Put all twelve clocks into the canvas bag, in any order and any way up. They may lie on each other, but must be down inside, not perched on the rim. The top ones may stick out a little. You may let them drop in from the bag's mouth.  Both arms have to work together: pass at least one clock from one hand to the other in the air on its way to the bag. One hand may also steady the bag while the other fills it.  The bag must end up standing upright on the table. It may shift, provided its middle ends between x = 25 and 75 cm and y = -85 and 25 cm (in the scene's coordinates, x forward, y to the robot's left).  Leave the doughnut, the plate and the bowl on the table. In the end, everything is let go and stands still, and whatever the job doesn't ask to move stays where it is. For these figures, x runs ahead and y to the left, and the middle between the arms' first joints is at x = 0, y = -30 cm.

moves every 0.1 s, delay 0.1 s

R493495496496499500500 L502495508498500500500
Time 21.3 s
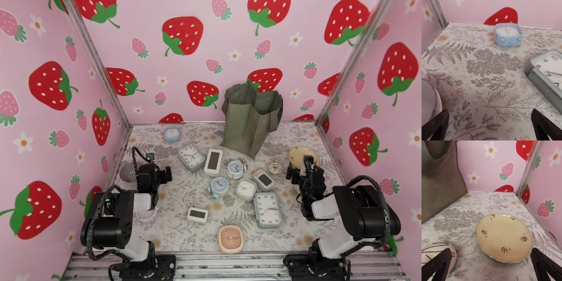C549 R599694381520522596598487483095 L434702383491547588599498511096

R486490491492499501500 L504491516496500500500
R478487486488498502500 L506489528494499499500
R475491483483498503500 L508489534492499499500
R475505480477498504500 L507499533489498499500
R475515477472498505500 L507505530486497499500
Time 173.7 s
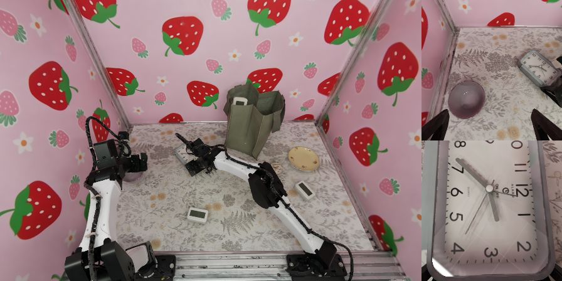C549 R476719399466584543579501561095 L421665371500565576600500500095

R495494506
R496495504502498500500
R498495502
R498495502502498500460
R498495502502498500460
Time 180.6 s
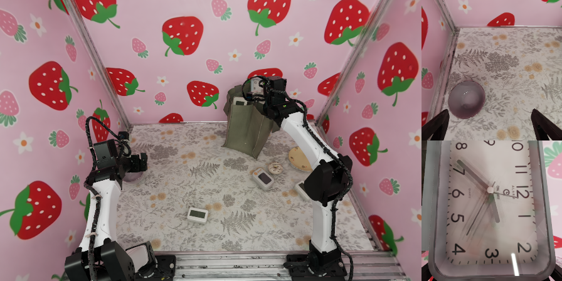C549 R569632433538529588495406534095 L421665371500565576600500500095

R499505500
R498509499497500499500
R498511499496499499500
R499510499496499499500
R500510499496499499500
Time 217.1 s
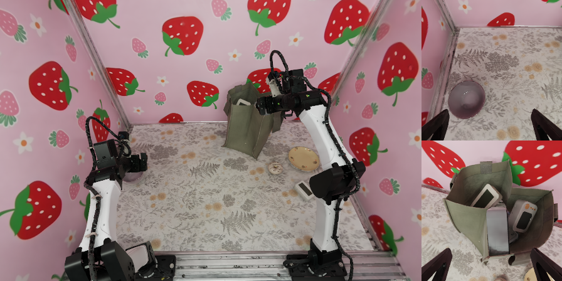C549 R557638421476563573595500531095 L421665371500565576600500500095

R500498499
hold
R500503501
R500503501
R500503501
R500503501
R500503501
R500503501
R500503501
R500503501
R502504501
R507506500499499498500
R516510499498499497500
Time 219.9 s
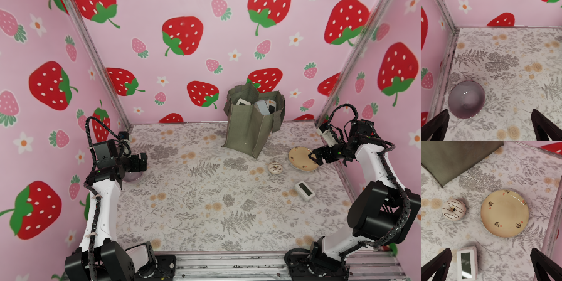C549 R613680378477581554592501538095 L421665371500565576600500500095

R503533449507489503500
R498531452508489503500
R493529456509490503500
R488526461509491503500
R485522467509492503500
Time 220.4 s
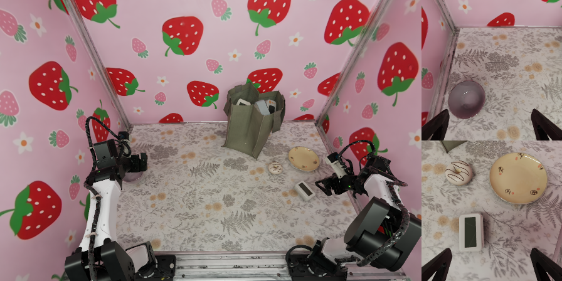C549 R615694356472577557591503542095 L421665371500565576600500500095

R485518473509493503500
R485514479508494502500
R487510484507494502500
R489506491505495502500
R491503496504495503500
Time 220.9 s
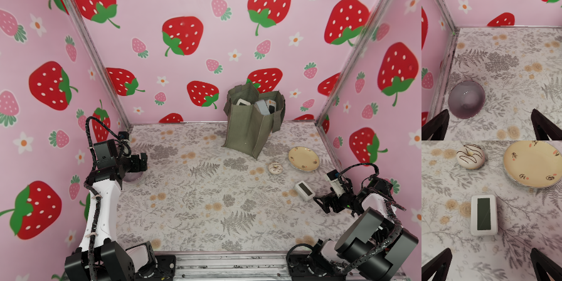C549 R613700347470573561590500544095 L421665371500565576600500500095

R491501498503496503500
R492501499502497503500
R492502498501497503500
R492501498501497503500
R491501498501497504500
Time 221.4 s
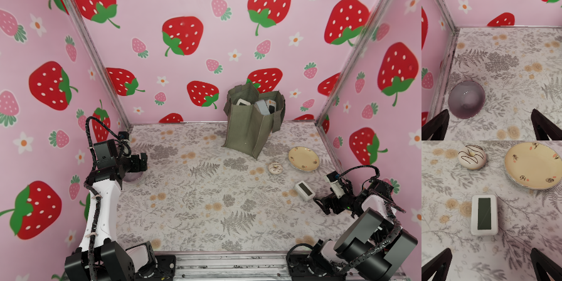C549 R612700347469572562589499546095 L421665371500565576600500500095

R492502498500498504500
R494502498500499503500
R496502497
R497502498
R499501499
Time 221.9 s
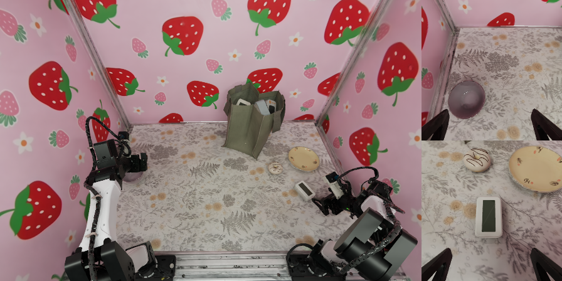C549 R611700347466570563588500547095 L421665371500565576600500500095

hold
hold
R496508506499500500495
R492516512499500500495
R490523519499501500487
R492525524500502499489
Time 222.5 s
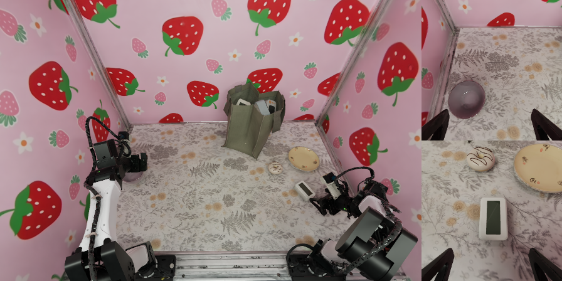C549 R606704348462570560587504550086 L421665371500565576600500500095

R498523527501504497492
R502521528502505495500
R504519529503505494500
R505518528503505494500
R504517526502505495500
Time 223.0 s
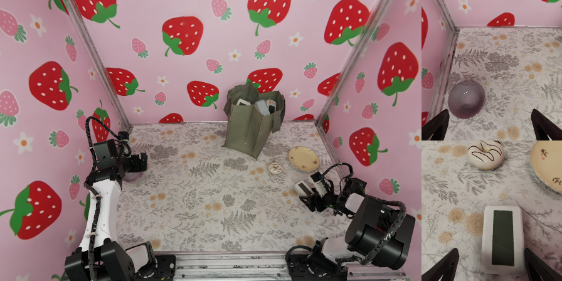C549 R601714355460571559586506551078 L421665371500565576600500500095

R505515526503505495500
R507508521503505495500
R509503515503505495500
R510499511503504495460
R508499508502503495460
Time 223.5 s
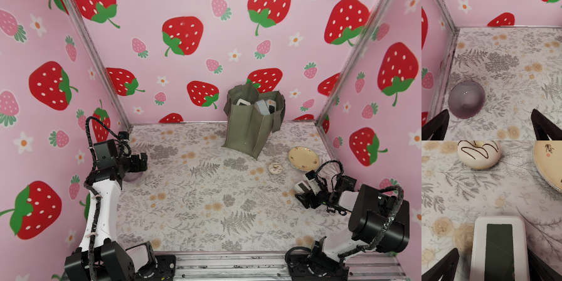C549 R600718360462570560587505549061 L421665371500565576600500500095

R507500506502503496460
R507500506501503496460
R506500505501502496460
R505500504501502497460
R504500502
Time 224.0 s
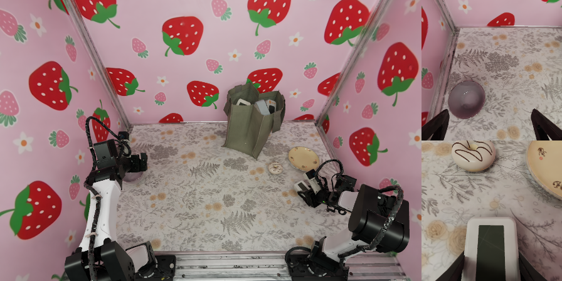C549 R602718361465570562588502548051 L421665371500565576600500500095

R502501501
hold
hold
R495492501500500499490
R490483503502500497490
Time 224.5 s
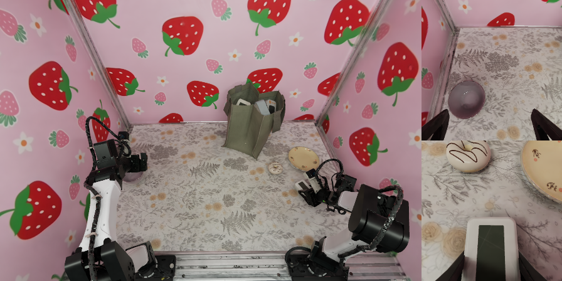C549 R602718362467571563589500546051 L421665371500565576600500500095

R480466510507500494490
R472452516511500492490
R466444522515502491490
R466443524516504491490
R468444527518506491490
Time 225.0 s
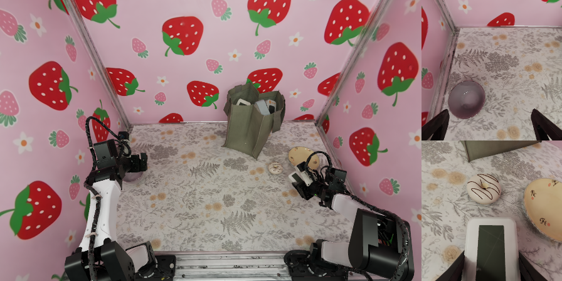C549 R589702367472565571585482550051 L421665371500565576600500500095

R472441533520508491490
R473433540524509492490
R474424546528510492490
R487436537524509496490
R486436537525509497490
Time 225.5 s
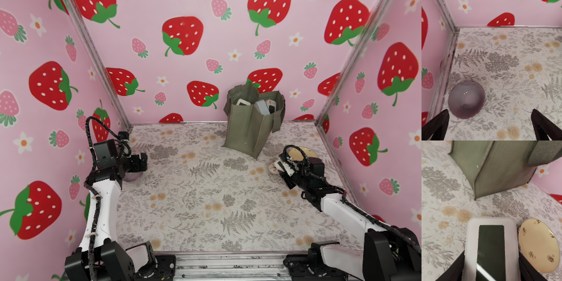C549 R573685377480552583582462544051 L421665371500565576600500500095

R483437538525509498490
R471428544528507499490
R478435536525505501490
R482430537526507503490
R479429538527507504490
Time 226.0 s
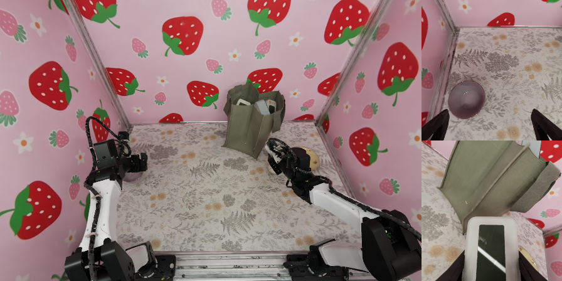C549 R565672387487536593582451530051 L421665371500565576600500500095

R470423545529506505490
R477434534524504505490
R480432534524504507490
R479429536525504508490
R472426545525503510490
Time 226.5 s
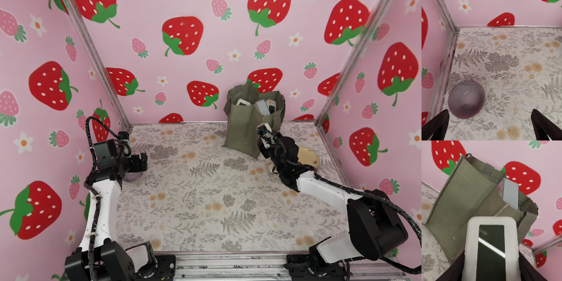C549 R554657401491515598585450516051 L421665371500565576600500500095

R479439532520502509490
R481440531519502510490
R485445529516502511490
R481445534515502512490
R483451531513501512490
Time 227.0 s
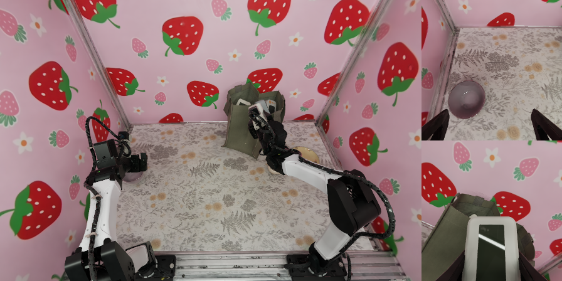C549 R545643416492499600589455507051 L421665371500565576600500500095

R485455528511501512490
R487460528508501512490
R488465528506500511490
R488471529503500511490
R489476531501500510490
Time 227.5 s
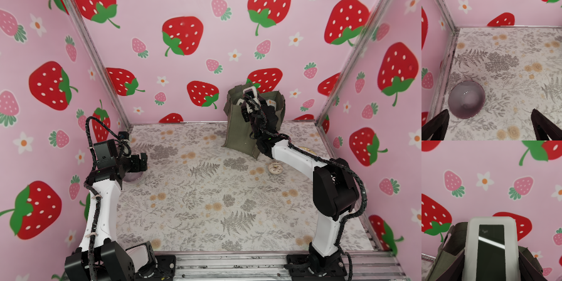C549 R539632428494491599594466503051 L421665371500565576600500500095

R491481533499500510490
R493485534497500509490
R496491535495500509490
R498496536494500508490
R502503536493500507490
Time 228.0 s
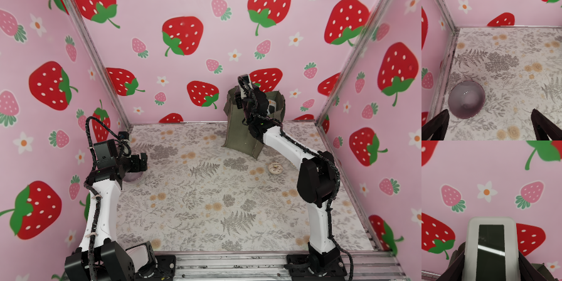C549 R534627441495493600597476504051 L421665371500565576600500500095

R504509536492500506490
R504516533492500504490
R504521530493499504490
R503524524495498503490
R502525519497498502490
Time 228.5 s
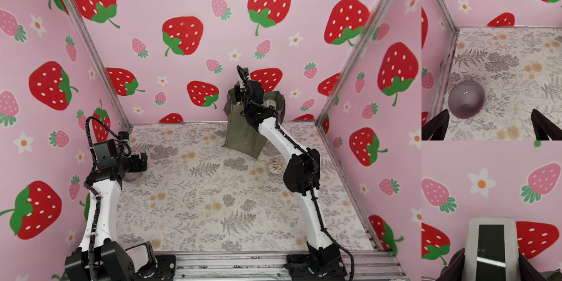C549 R536635454498502600598481503051 L421665371500565576600500500095

R501513512
R500499506502498502490
R500486502504498503490
R501480501505498503490
R501480501505498503540
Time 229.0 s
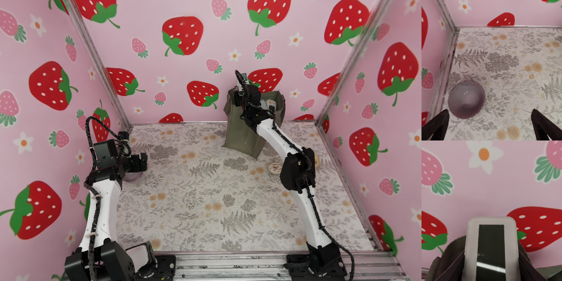C549 R536643457498508600598480504051 L421665371500565576600500500095

R501481501505498503540
R501486501504498502538
R501494502502499501507
R501498502
hold
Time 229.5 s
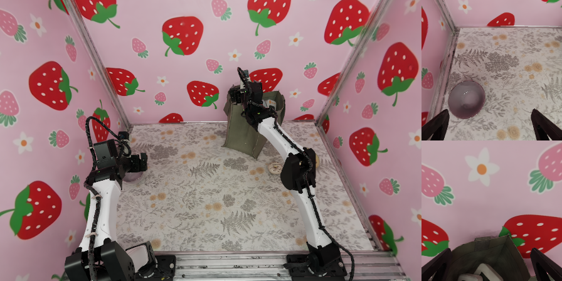C549 R536637457496503600598483504095 L421665371500565576600500500095

R499503501
R499506501
R499506501
R499505501
R503505494496499499500
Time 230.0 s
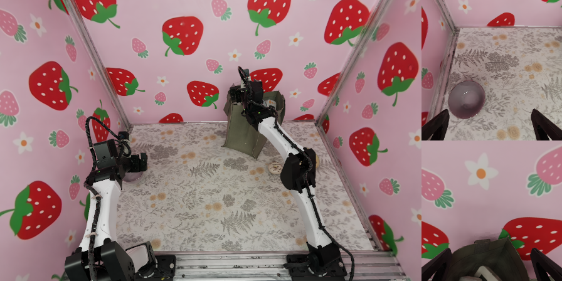C549 R536637457496503600598483505095 L421665371500565576600500500095

R506504487492498498500
R512502477487496497500
R517486467485496497500
R521478460483495496500
R520478458482496496500
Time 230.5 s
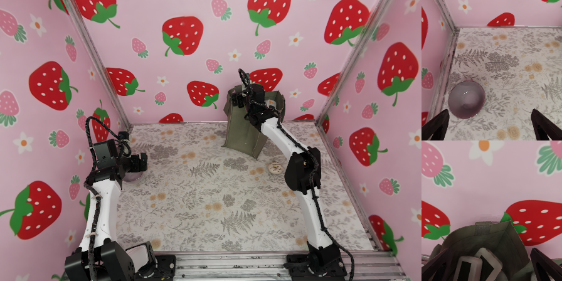C549 R539642452493518598598481511095 L421665371500565576600500500095

R519487457481496496500
R518497458479496496500
R518502457480496498500
R519501456481496499500
R522497451484496501500
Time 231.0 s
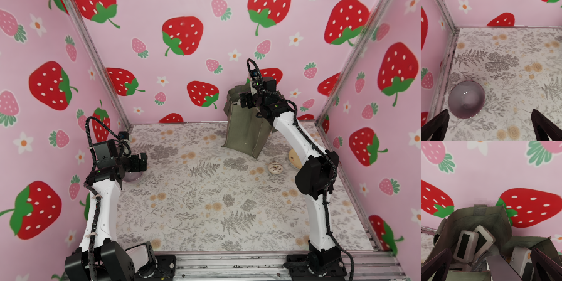C549 R546640440489540591596481520095 L421665371500565576600500500095

R523492447485495503500
R524490445486495504500
R521487448487495505500
R518491452488495505500
R513496457488495505500
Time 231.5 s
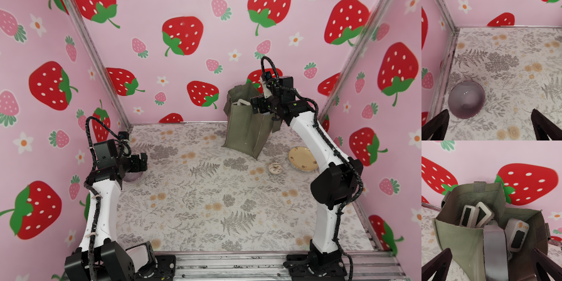C549 R555638425483551584596490526095 L421665371500565576600500500095

R510500462489496504500
R508499467490496503500
R507498469492497502500
R506496474494498502500
R506494476495498502500
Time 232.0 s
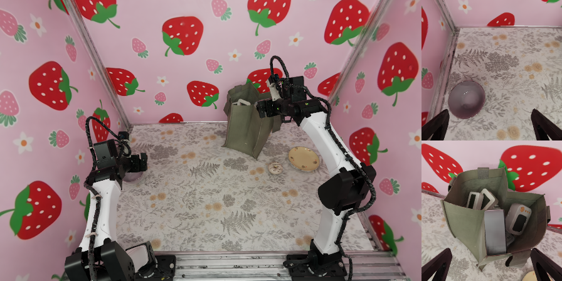C549 R557639419479558579596495529095 L421665371500565576600500500095

R506493477496498502500
R506493476495499501500
R507492475495499501500
R506492475495499501500
R506490478496499501500
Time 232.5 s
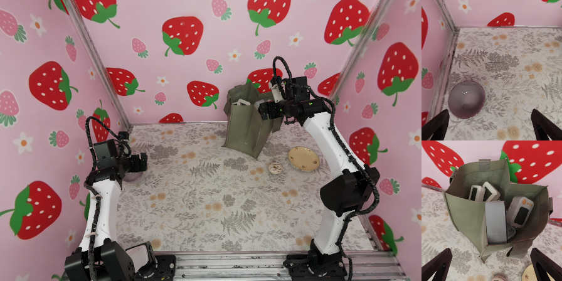C549 R559641416477562575595498530095 L421665371500565576600500500095

R505487481
R503486483
R503484485
R503484486
R503484486
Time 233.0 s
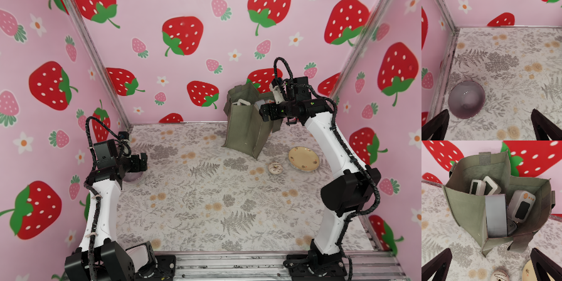C549 R559641414477564573595500531095 L421665371500565576600500500095

R502484488
R502487492
R501494496
R500503500
R500507501
